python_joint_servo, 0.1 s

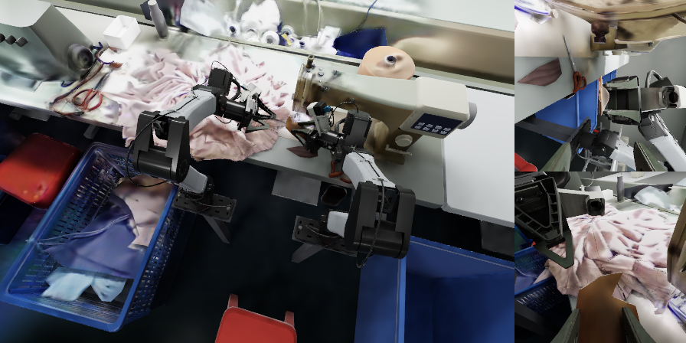R joints 6 70 29 6 -59 -20, 272 -39 164, 34 89 -29, 90 -40 -17, 38. L joints 1 78 47 -35 70 -25, 260 54 187, 14 -94 -31, 4 -30 95, 56. Camera -206 -34 833, 40 11 -91, 26 -97 0
right.servo_j([0.098, 1.222, 0.507, 0.112, -1.027, -0.356])
right.gripper.move(0.038)
left.servo_j([0.009, 1.361, 0.820, -0.613, 1.224, -0.436])
left.gripper.move(0.056)

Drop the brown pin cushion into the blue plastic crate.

right.gripper.move(0.000)
left.servo_j([-0.029, 1.359, 0.794, -0.492, 1.204, -0.540])
left.gripper.move(0.055)
